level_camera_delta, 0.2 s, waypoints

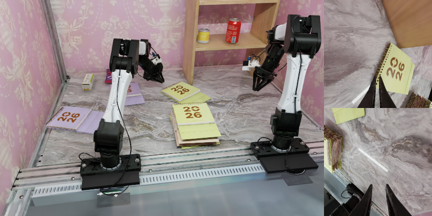R 425 550 998, -35 92 -15, 72 37 59, 29. L 0 604 1171, 56 78 27, 82 -48 -31, 7. Camera 657, 0 55 83, 100 0 0

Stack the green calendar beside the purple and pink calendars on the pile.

R500501500500501500499 L531493509518518477512
